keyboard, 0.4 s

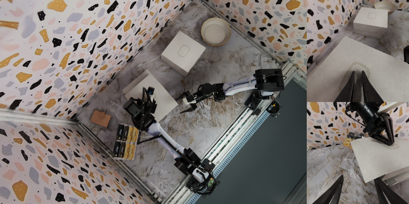R 143 1046 145, -87 23 -43, -43 3 90, 69. L -17 1017 197, 24 64 73, 95 1 -32, 16. Camera 1164, 0 99 16, 100 0 0

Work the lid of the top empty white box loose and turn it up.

L> a1
